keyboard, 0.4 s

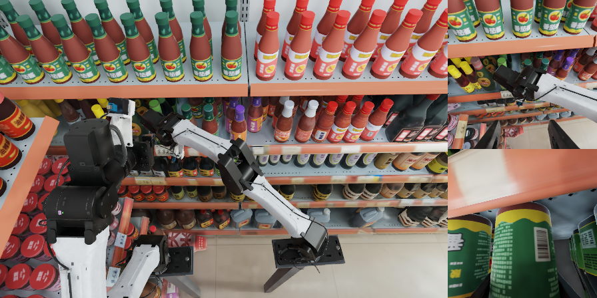R -148 803 620, 24 68 70, -93 -3 35, 59. L -198 489 355, 10 50 86, 99 0 -12, 51. Camera 881, -2 84 55, 100 2 0

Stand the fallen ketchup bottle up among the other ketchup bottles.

R> a3 r5 s9 z11 L> x1
